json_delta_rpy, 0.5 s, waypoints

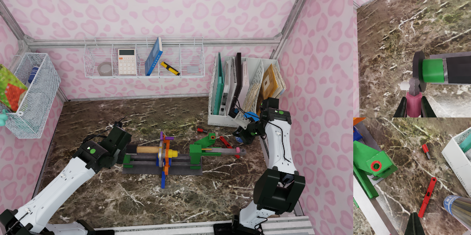R 351 -322 203, 31 45 -84, 77 -64 -6, 0. L 294 193 228, 56 21 -80, -12 -94 -33, 17. Camera -88 -45 979, 57 -3 -82, -5 -100 0

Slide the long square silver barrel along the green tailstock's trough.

{"right": {"position": {"x": -32.4, "y": -50.7, "z": 5.0}, "rotation": {"roll": 13.5, "pitch": 2.8, "yaw": -19.1}}, "left": {"position": {"x": -11.3, "y": -74.9, "z": 19.1}, "rotation": {"roll": 8.1, "pitch": -2.6, "yaw": -23.2}, "grip": 0.00}}
